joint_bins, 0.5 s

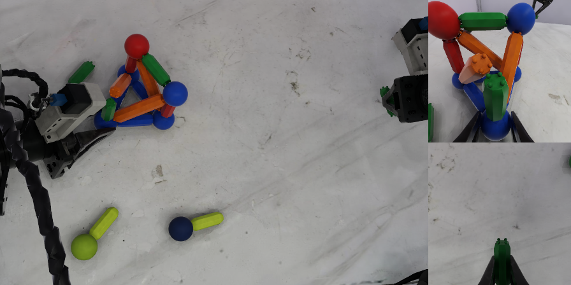R joints -6 86 53 -36 -4 -14, 324 -326 65, 35 3 -94, 15 -99 2, 16. L joints -6 115 22 67 59 25, 304 128 25, 36 -90 -25, -93 -37 0, 33. Camera 3 201 728, 34 -30 -89, -11 -95 27

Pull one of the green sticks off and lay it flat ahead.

118 141 119 148 131 138 0 128 128 128 128 128 128 0
